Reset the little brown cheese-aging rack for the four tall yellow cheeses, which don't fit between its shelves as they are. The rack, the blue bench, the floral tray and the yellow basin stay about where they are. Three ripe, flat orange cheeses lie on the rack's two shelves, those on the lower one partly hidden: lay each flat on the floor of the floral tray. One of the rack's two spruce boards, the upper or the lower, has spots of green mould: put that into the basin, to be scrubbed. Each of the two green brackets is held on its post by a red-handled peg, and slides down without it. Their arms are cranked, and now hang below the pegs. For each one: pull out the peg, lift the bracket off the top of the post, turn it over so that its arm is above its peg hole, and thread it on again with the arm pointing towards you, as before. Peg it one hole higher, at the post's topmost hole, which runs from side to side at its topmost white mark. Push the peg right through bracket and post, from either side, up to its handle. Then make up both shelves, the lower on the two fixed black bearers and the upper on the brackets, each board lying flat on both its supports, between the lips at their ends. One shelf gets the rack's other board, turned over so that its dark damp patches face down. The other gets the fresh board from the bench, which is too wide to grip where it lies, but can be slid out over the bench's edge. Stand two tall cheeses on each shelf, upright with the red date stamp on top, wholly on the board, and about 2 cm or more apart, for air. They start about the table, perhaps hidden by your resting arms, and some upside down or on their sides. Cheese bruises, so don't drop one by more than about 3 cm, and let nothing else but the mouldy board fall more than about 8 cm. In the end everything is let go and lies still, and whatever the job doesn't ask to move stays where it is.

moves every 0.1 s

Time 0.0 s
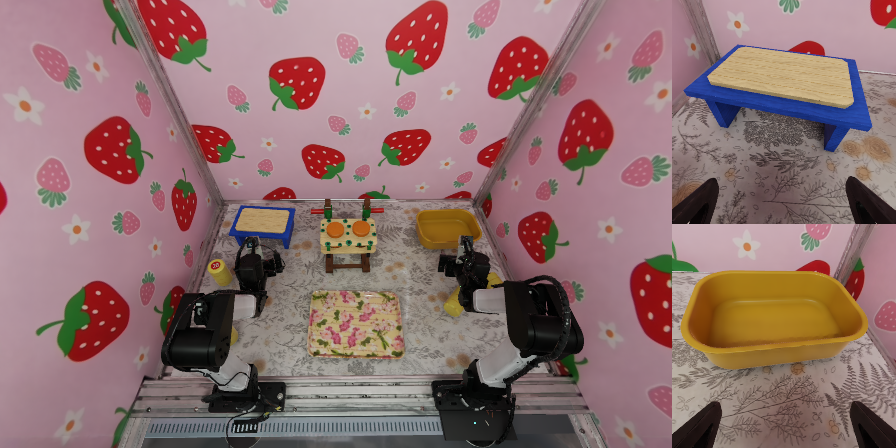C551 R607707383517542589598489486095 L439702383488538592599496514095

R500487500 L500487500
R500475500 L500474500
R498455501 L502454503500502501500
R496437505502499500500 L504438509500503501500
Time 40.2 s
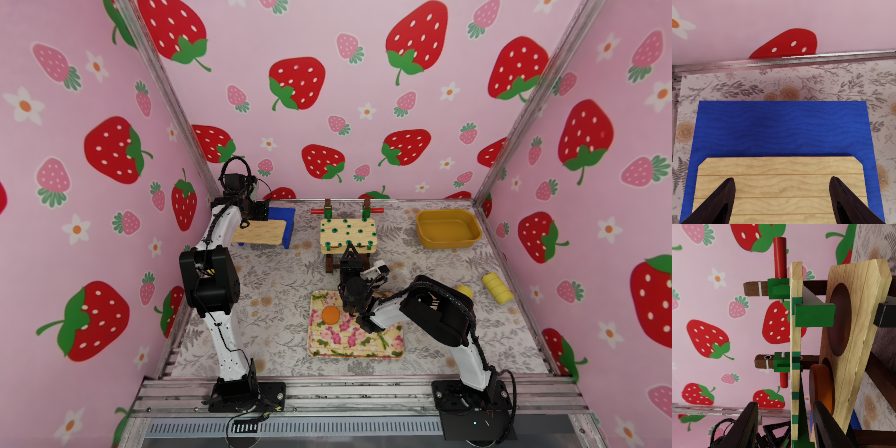C551 R513682375500495600498600505042 L433687418507577564600497492071

R497508508498499497500
R497510508498498497500
R497510508498498497500
R497510509498498497500
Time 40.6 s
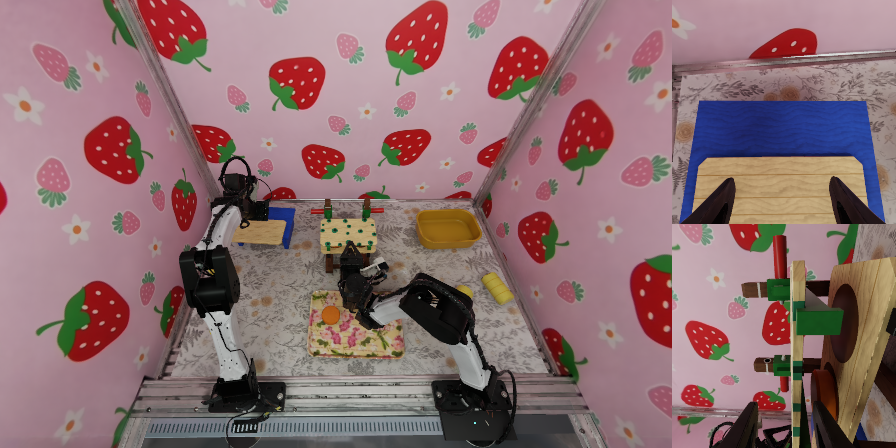C551 R513682378500495600498600505042 L433687418507577564600497492071

R497509508498499497500
R497508509498499497500
R497509509498499497500
R497509510497498497500
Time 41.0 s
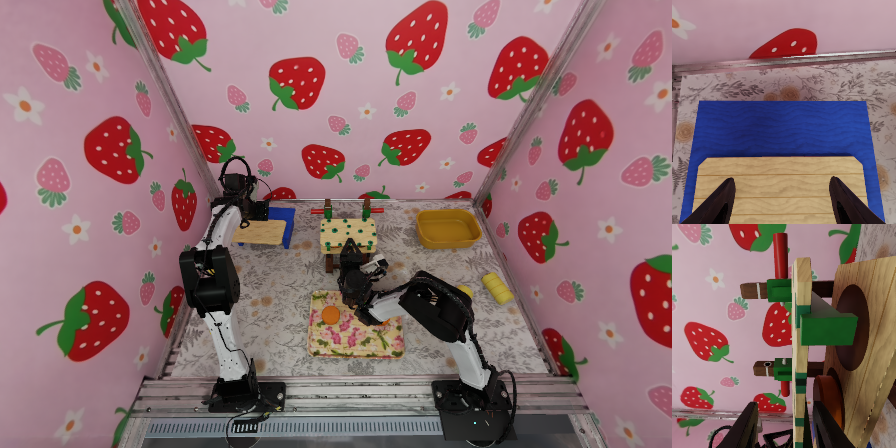C551 R513682381501495600497600505042 L433687418507577564600497492071

R497510508497498497500
R497510508497498497500
R497509508498498497500
R497509509498499497500
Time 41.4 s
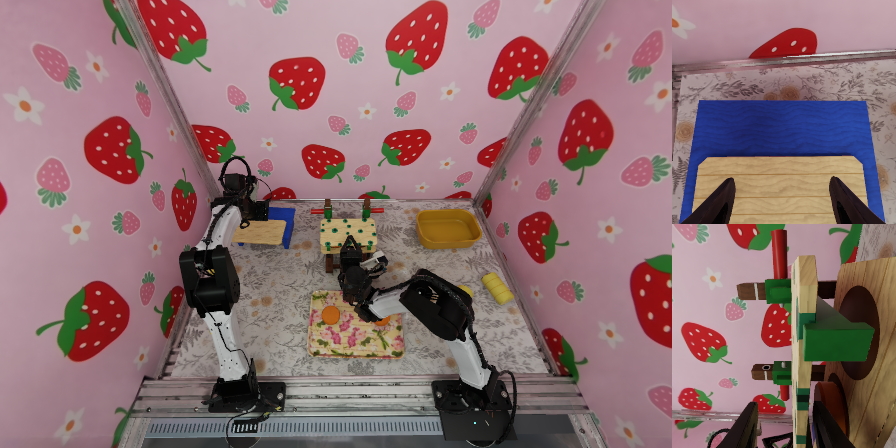C551 R513682383500495600497600505042 L433687418507577564600497492071

R497510506498499497500
R497510503498499497500
R497510501498499497500
R497510501498499497500
R497509501498499497500
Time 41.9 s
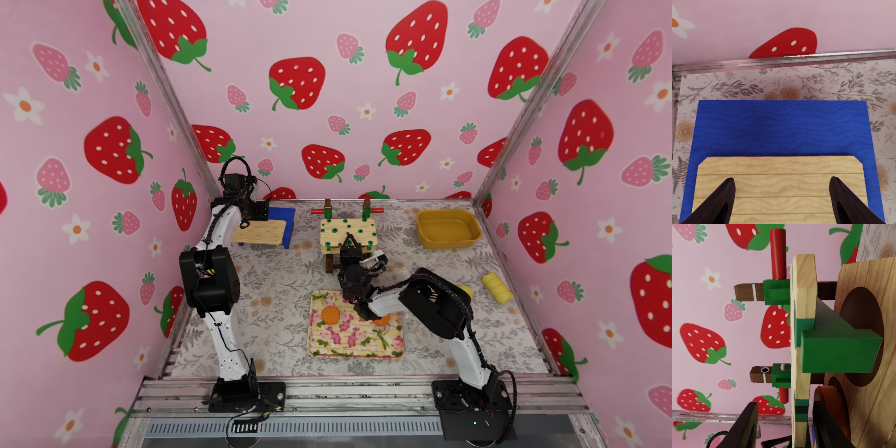C551 R513682385500495600498600505042 L433687417507577564600497492071

R497509500498499497500
R498508500498499498500
R499505500
R499503500
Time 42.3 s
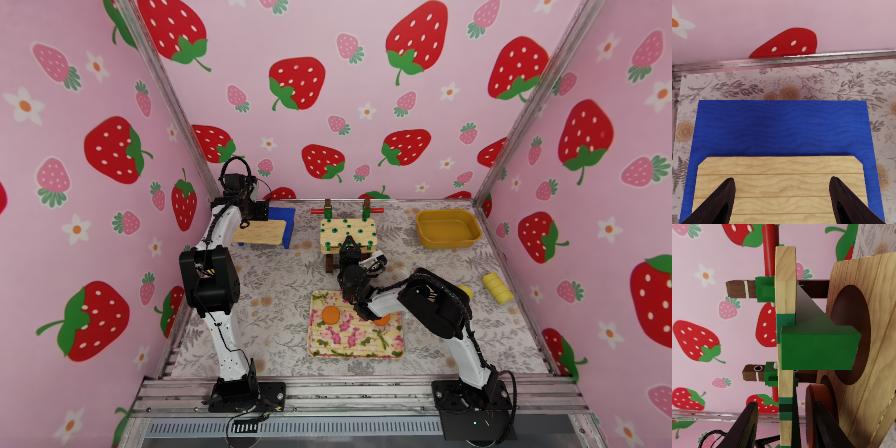C551 R512684385499497600500600503042 L433687417507577564600497492071

hold
hold
hold
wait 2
R500499500500500500460 L503499504501499496482
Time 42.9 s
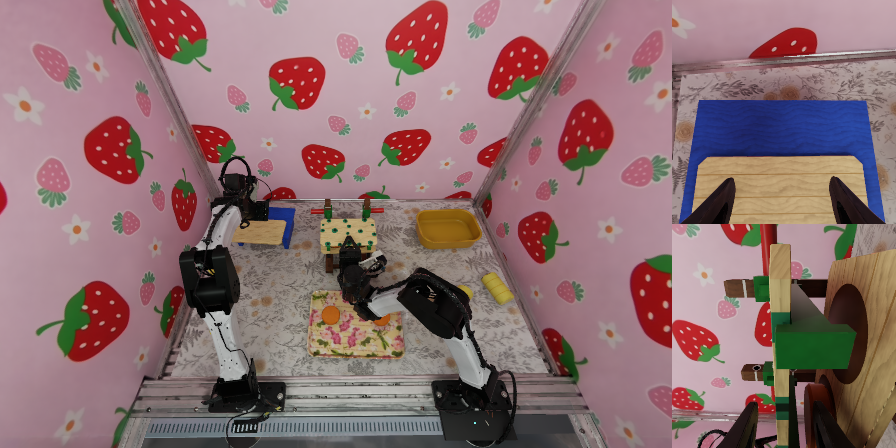C551 R512684385499497600500600503030 L433687418508577564600497492067

R500499500500500500460 L506499508503498492482
R500499500500500500482 L511498513506497486490
R501501500500500500495 L514495517509496481500
R501500500500500500495 L516493519510496477500
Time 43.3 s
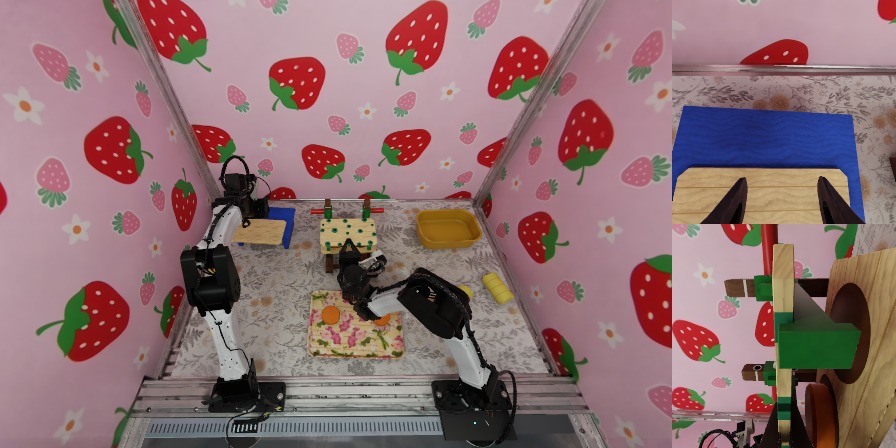C551 R512684385499497600500600503006 L436686421515572567599485495053

R501500500500500500495 L517495519510496475500
R501495500 L517497517508497473500
R501490500499500500495 L517497516508497473500
R501485500498500500495 L518495514507499472500
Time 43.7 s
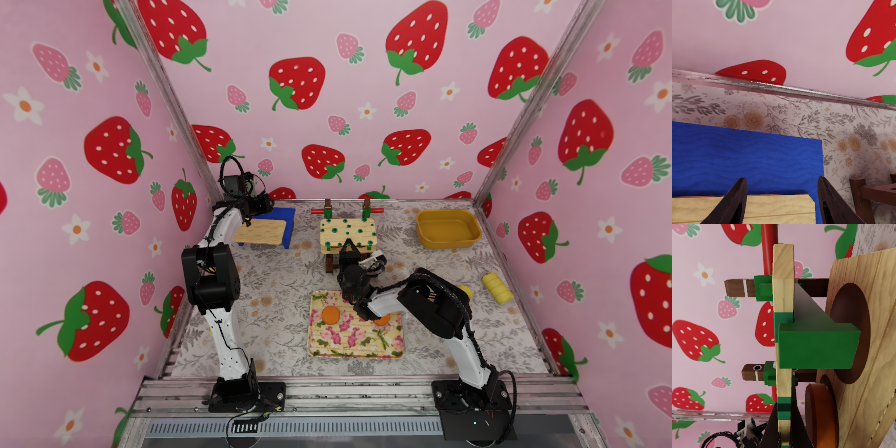C551 R512684385499498600500600502006 L441684426528562573592461497053

R501481500 L518492513507500472500
R501478500497500500495 L519490511507501472500
R501476500 L519490509506502472500
R501477500 L519489506505503472500
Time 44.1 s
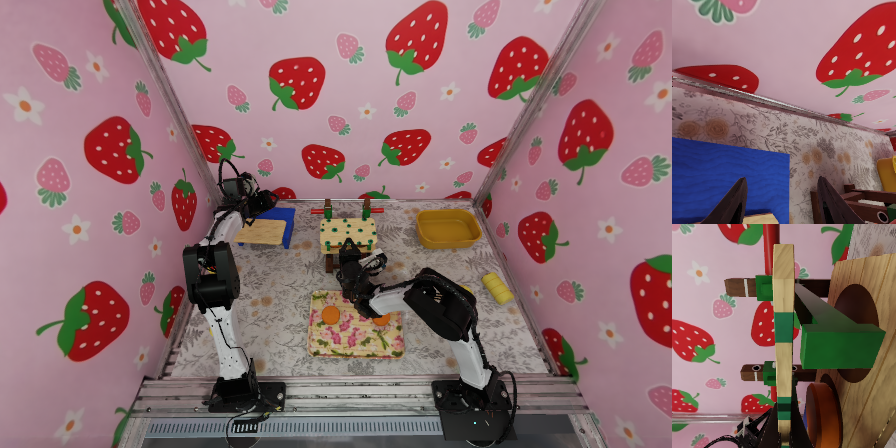C551 R512683385499502600502600498006 L446682429543549576579438495053

R501479500 L518488505504505472500
R501480494 L518488501503506472500
R501479488502500502495 L517488499503507472500
R501477480502500502495 L518489495501509473500
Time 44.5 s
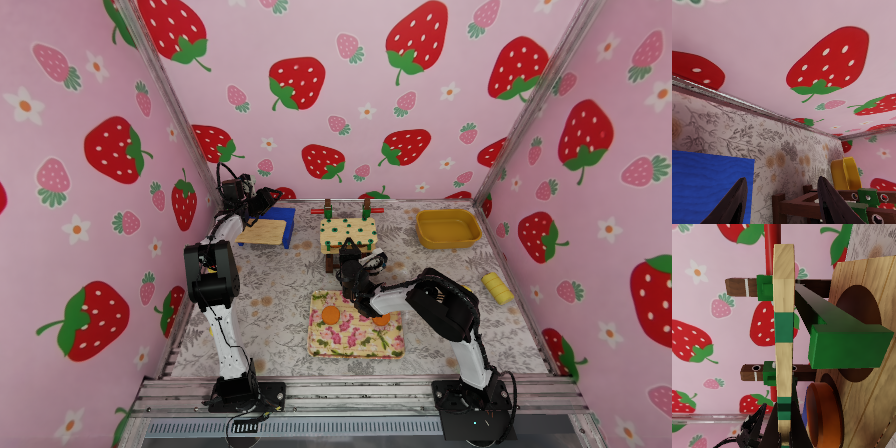C551 R512683385499503600502600497006 L450679430555536576562422492053

R503474474502500503495 L518488493501511473500
R512465472502501502495 L517488490500511476500
R523455475502502502495 L515490488499512478500
R529452481502503501495 L513491488499511482500
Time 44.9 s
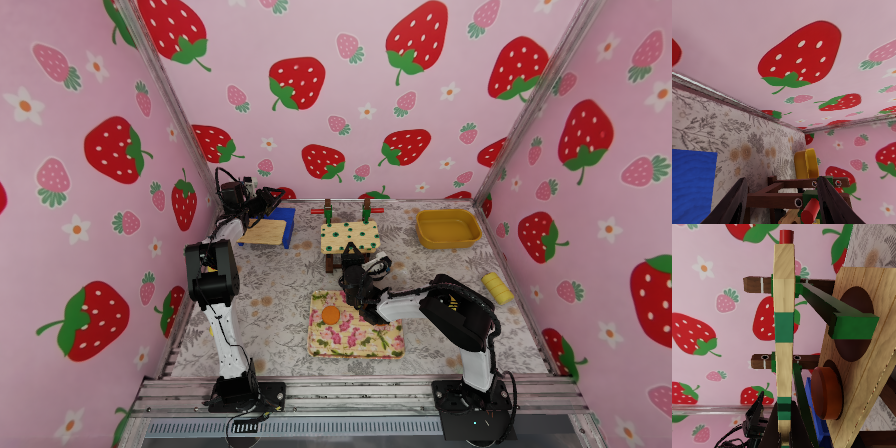C551 R514677377497504600504600496006 L455675428569520569538408489053

R535454485501503500495 L511493487499511484500
R538461488500502498495 L510495485498511485500
R543468488498502496495 L509497484497511486500
R533476492499501496495 L507498487498509490500
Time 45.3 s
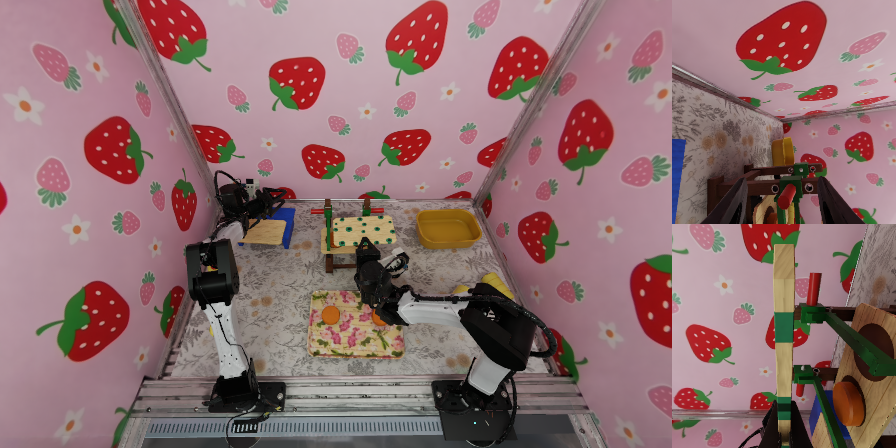C551 R525666373499505600505600495006 L458673425578511562522403489053

R532479490498500496495 L507499485498510490500
R534483487498500495495 L507500483497511490500
R541483484497500494495 L507501481496512489500
R533482488499500496495 L505503484497509492500
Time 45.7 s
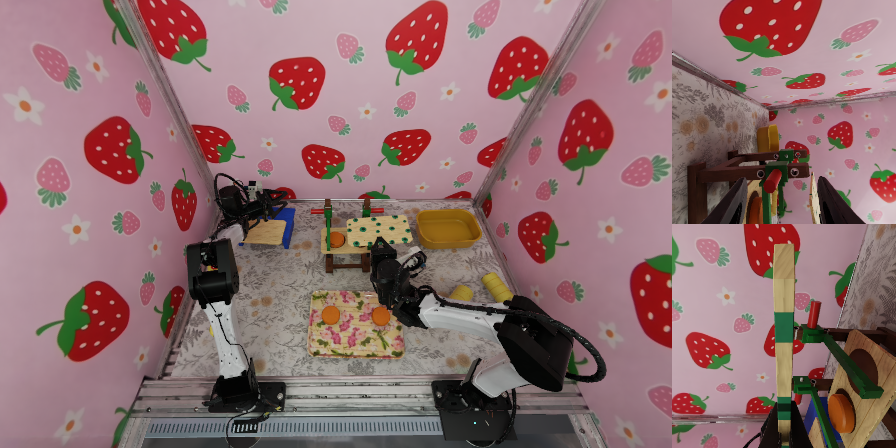C551 R534663371499508600509599492006 L460672422583506555513401491053

R534485493497500495495 L505502483496510493500
R536491497495499493495 L505502481496511493500
R545495499493500491495 L505503479495512492500
R534494497495499493495 L503505483496509494500
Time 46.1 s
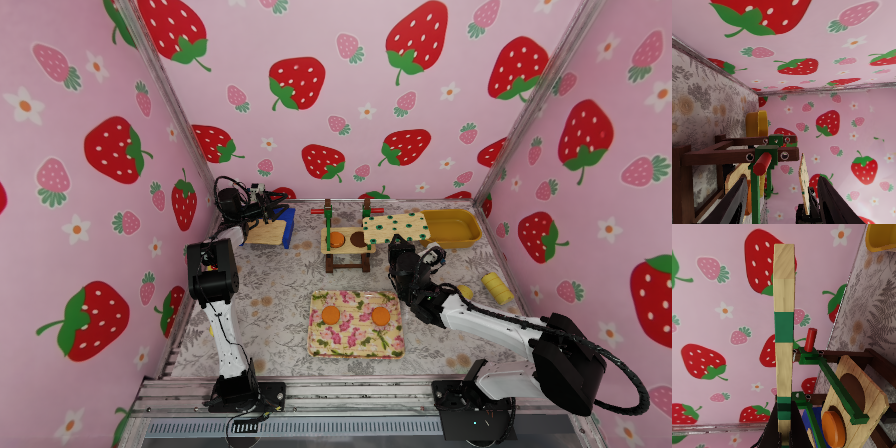C551 R548659371502514599514598486006 L461671417589501546503400495053

R529496504494498493495 L503506484496509495500
R528501512493498491495 L503505484496508496500
R532501517492498491495 L502504483496508497500
R525492514495498494495 L501505486497507498500
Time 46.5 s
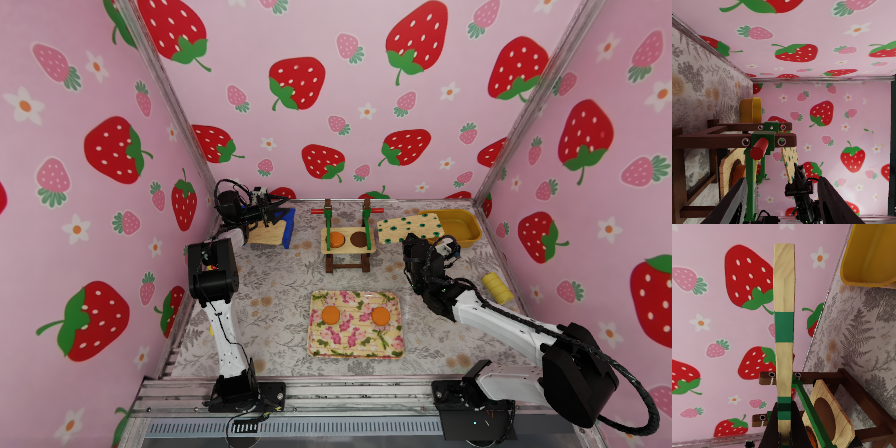C551 R558664375505523597521595476006 L462672414592499540499400499053

R516484512498496496495 L501505489498505498500
R512481511499496498495 L500504491499504499500
R512482510500497498495 L500505492499503499500
R513482510501498499495 L500506493
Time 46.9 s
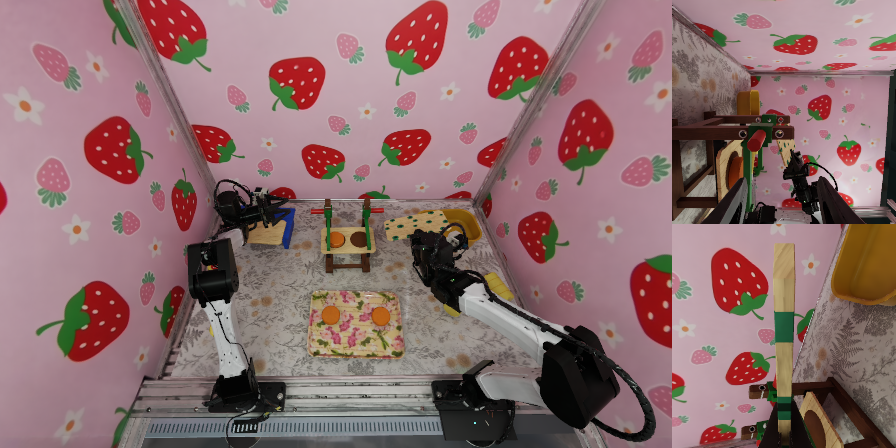C551 R564664379505531595525592469006 L463671412593498536498400501053

R509484508501498499495 L499506494
R506484507 L499507495
R505483507502499499495 L499506495499501500500
R505483508 L499506495
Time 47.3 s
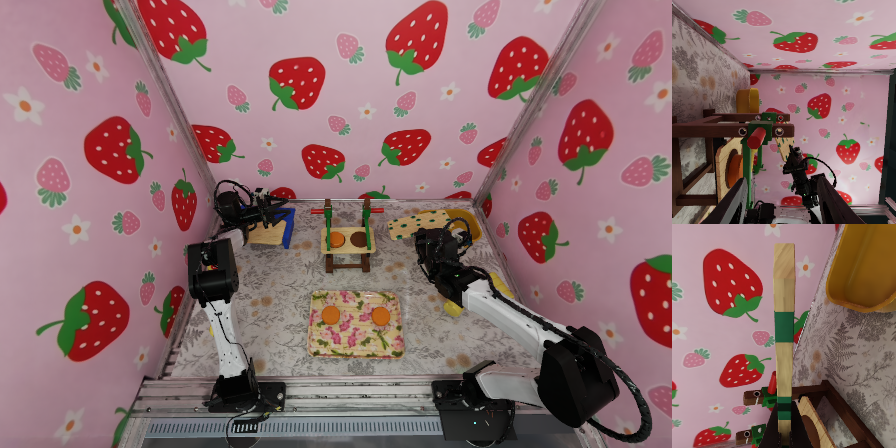C551 R567665381504534594526590466006 L463671412594498535497400501053

R506483508503499499495 L499506495
R507482508503499499495 L499505496499501500500
R505482506504499500495 L499502497
R502481505505500500495
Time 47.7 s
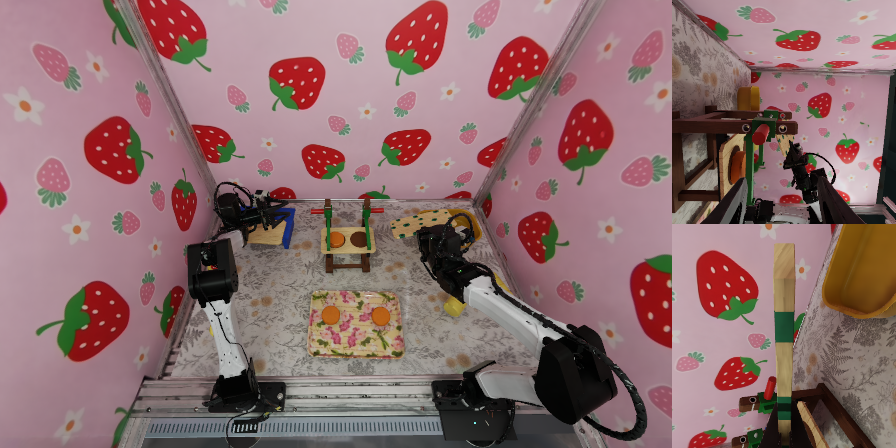C551 R569666382504537593527589463006 L463673411594498534497400503053

R499481503506500500495
R499481503506500500495
R499480503506500500495
R500480503506500500495
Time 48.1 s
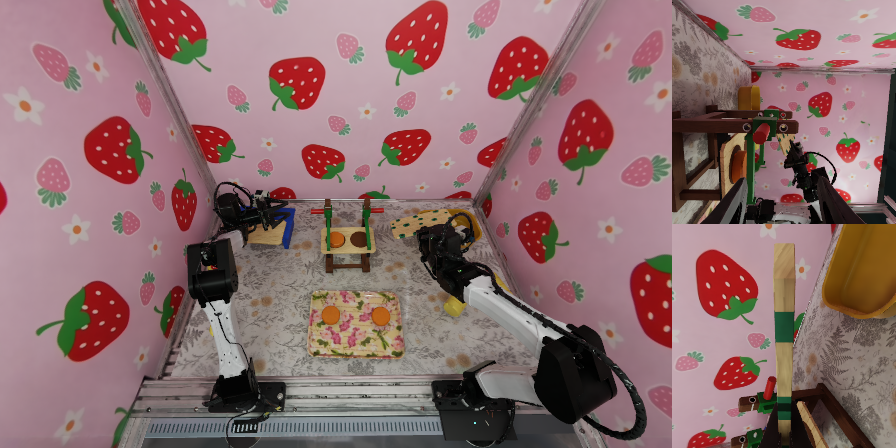C551 R569666383504537593528589463006 L463673410594498534497400503053

R500481503506500501495
R500485502505500501495
R500488501504500501495
R500490500504500501495
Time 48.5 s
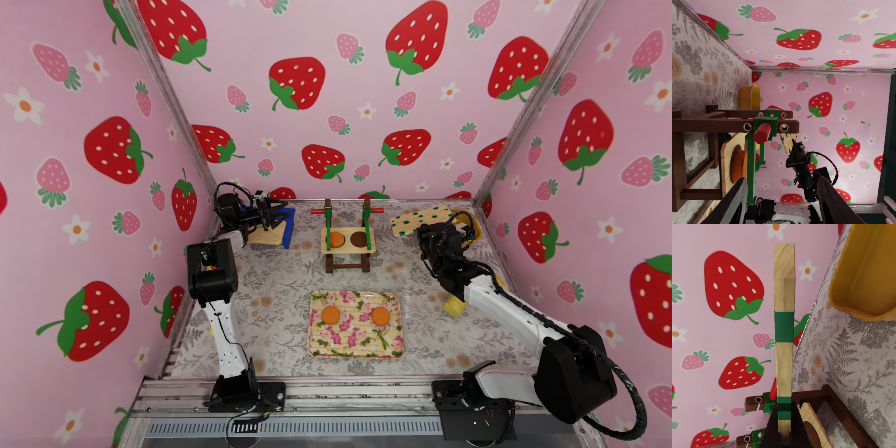C551 R569663383504535594528589465006 L463673410594498534497400503053

R501491500503501501495
R501493500
R502496499
R502498499
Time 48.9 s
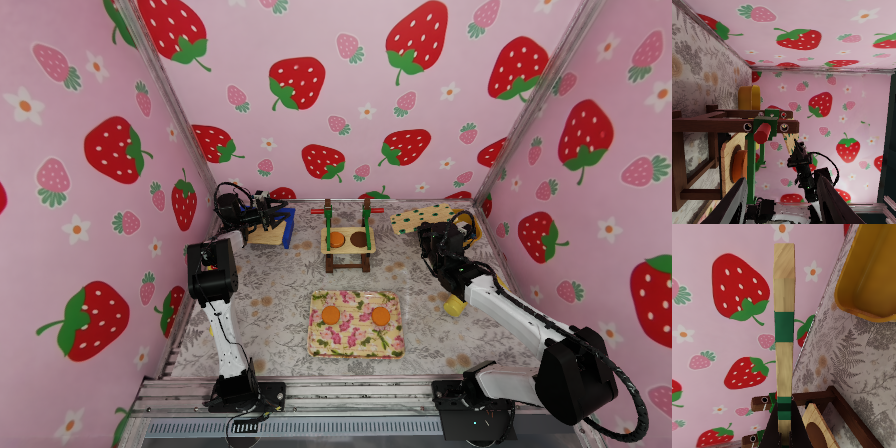C551 R569661383504532595528591468006 L463673410594498534497400503053

hold
hold
hold
hold
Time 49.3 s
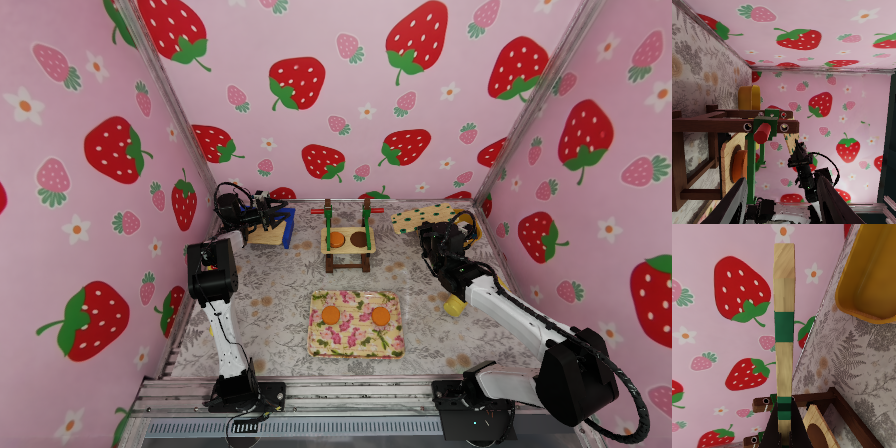C551 R569661383505532595528591468006 L463673410594498534497400503053

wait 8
R513503506496500499495
R527504512493500499495
R538506516490499498495
R525508513490497498495
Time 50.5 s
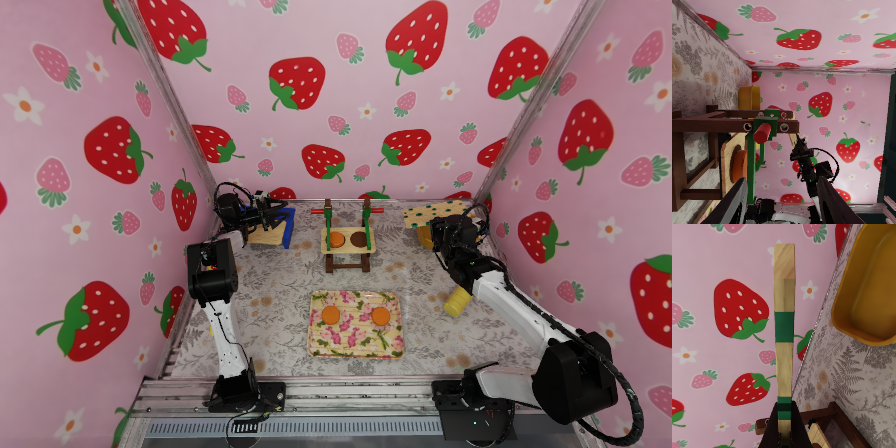C551 R581658387510534594524590465006 L463673410594498534497400503053

R520516510488495498495
R521521507486493499495
R531520508485494500495
R524516506488495500495
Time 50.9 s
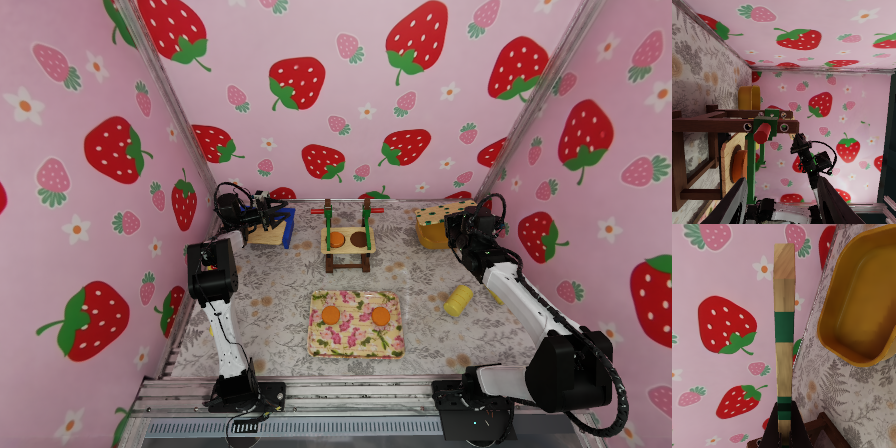C551 R592659390511542590523587457006 L463673410594498534497400503053

R521515503488494501495
R522516501488493503495
R531515501487493504495
R524514500489495503495
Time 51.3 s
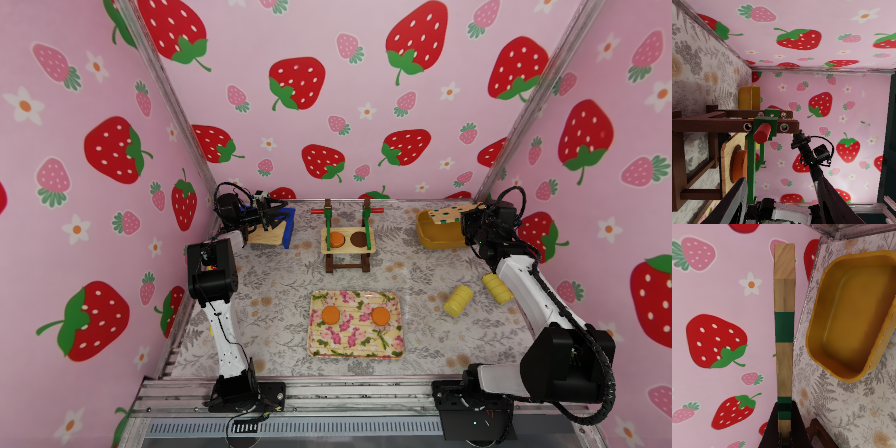C551 R602660390509548587521585451006 L463673410594498534497400503053

R519518505488494505495
R518522511487493508495
R525523517486494510495
R519529523486496511495
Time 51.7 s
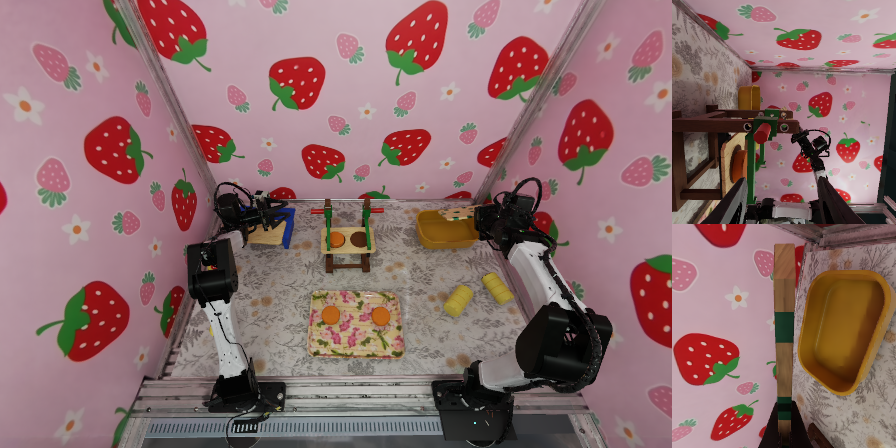C551 R614662395507556582515581443006 L463673410594498534497400503053

R503533529487495511495
R491537534488495511495
R488531524490496509495
R487532522491497508495
